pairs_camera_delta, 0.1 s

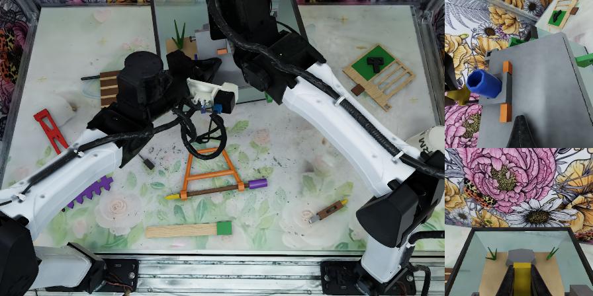R 16 -279 645, -15 -73 66, 99 -16 5, 17. L -15 -168 696, 69 -56 46, 6 68 73, 0. Camera 844, -2 -34 -94

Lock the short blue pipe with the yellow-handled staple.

R: position x=+2 y=-1 z=-1 rotation rx=+0.0 ry=+0.2 rz=+0.1 grip=-17 | L: position x=+0 y=+0 z=+0
